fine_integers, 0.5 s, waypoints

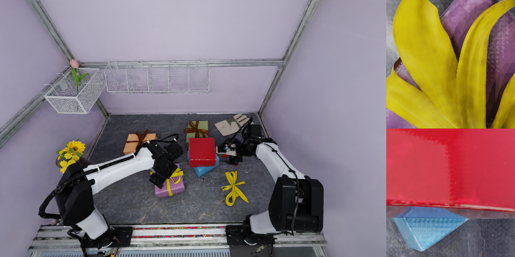R 334 -218 130, 32 63 -71, 92 -2 39, 78. L 222 70 85, 3 3 -100, 83 -55 0, 74. Camera -52 -64 791, 64 0 -77, -1 -100 -1
33437,-21834,12990,-18090,-20517,-10943,7793,22150,6990,8484,-27523,-14814,-583,7413

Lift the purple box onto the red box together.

32564,-22122,13729,-17941,-20640,-11150,6863,20922,6997,10109,-27385,-14645,60,7464
